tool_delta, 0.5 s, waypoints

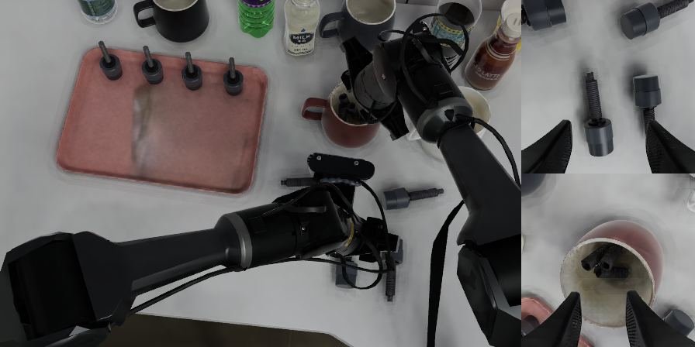R 145 829 414, -7 96 28, 49 28 -83, 29. L 120 846 215, 31 94 16, 93 -27 -25, 51. Camera 950, 0 94 34, 100 0 0

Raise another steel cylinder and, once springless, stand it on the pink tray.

R500499498500500500501 L462497545535501492501
